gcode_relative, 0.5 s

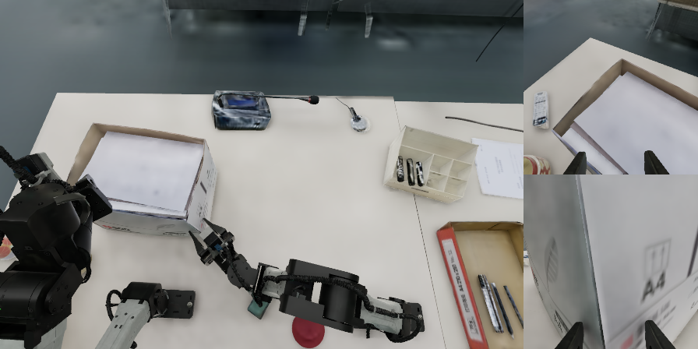R 195 205 101, 67 74 2, 74 -67 -4, 47. L 218 390 353, 74 47 -48, 54 -84 0, 43. Camera 58 26 835, 38 2 -92, 5 -100 0

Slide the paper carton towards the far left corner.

T1 G91 G1 X3.8 Y4.7 Z0.0 A-0.2 B-0.3 C-0.1 S45.9
